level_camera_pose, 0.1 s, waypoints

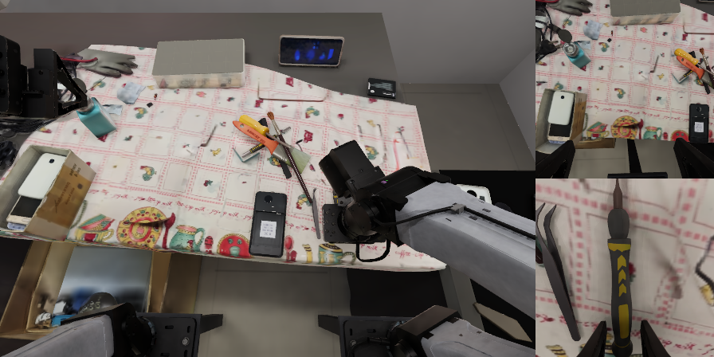R 142 534 139, 1 99 12, 100 0 -2, 32. L -272 244 221, 2 88 47, 100 0 -3, 90. Camera 551, -1 90 43, 100 1 0
R535633285501599512600500498032 L432561305502588547600500497090

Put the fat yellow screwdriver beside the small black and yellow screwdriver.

R536618286501599511600500497033 L436566310509590542597501478073
